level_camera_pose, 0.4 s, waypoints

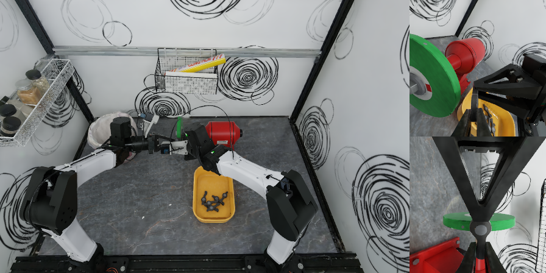R -76 654 533, -45 51 73, -2 -82 57, 12. L -128 650 527, 93 20 29, 35 -57 -74, 8. Camera 883, 1 76 64, 100 -1 0
R481663383455551573498418557012 L468662382593520529535443426008

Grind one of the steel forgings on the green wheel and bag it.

R481676376455567560497433574000 L468675374593526525536428441000
